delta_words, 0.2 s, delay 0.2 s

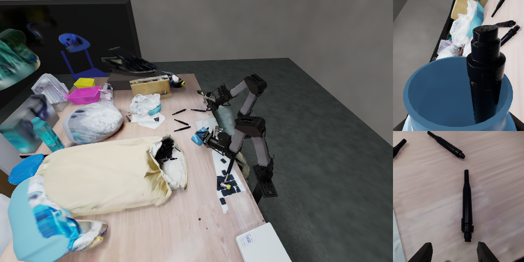R 97 894 1234, -77 63 14, 18 1 98, 49. L 27 845 855, -79 4 61, 28 91 31, 83. Camera 954, 0 68 73, 100 0 0

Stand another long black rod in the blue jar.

R left 6 down 7 away 13 tipaway 1 cw 1 tipleft 2 open 1 L right 2 away 2 tipaway 0 close 41
